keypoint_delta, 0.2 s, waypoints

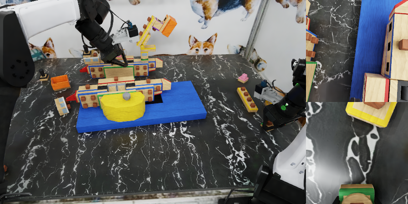R 388 490 431, -8 98 18, 93 1 37, 30. L -100 361 607, 54 83 17, 25 3 -97, 0. Camera 505, 0 67 74, 100 0 0

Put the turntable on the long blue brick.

R501476502528499512471498489 L480483494494503505491504505
